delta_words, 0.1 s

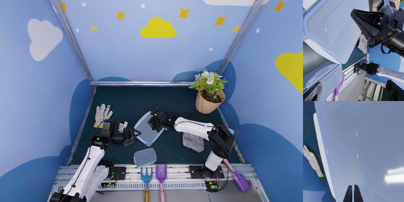R 13 786 423, -48 79 38, 62 61 -50, 0. L -76 727 300, 83 51 25, 49 -86 14, 91. Camera 885, 2 78 63, 100 -3 0

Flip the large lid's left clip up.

R right 15 down 24 near 10 tipnear 3 tipright 4 L right 2 away 2 ccw 2 tipleft 1 close 1
